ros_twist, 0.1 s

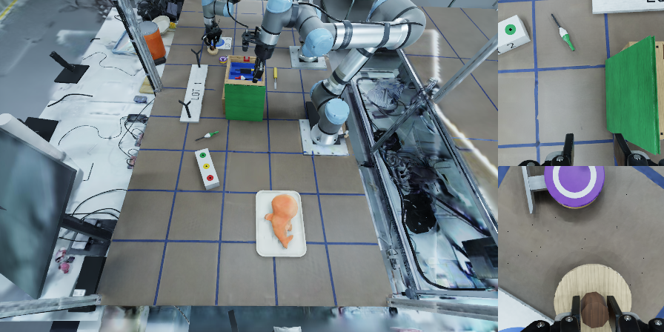R 703 -392 45, 1 0 -100, 83 56 1, 25. L 413 325 371, 22 0 -98, -3 -100 -1, 40. Camera 455 1131 1014, -2 -48 -87, -100 -1 3

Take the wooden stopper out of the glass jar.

right_twist: {linear: {x: 0.000, y: 0.000, z: -0.009}, angular: {x: 0.00, y: 0.00, z: 0.00}}
right_gripper: {position: 0.000}
left_twist: {linear: {x: 0.000, y: 0.000, z: 0.000}, angular: {x: 0.00, y: 0.00, z: 0.00}}
left_gripper: {position: 0.040}
